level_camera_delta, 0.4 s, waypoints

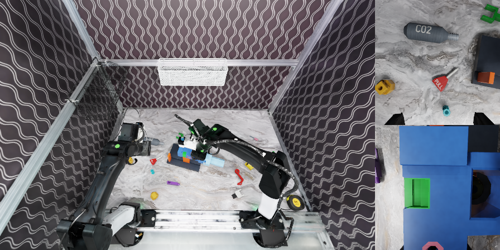R 36 730 376, -31 95 9, 29 0 96, 39. L -222 673 386, 4 85 53, 100 -2 -5, 62. Camera 890, 0 79 62, 100 0 0

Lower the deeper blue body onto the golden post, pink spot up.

R499514500500499500461 L500500500500501500501
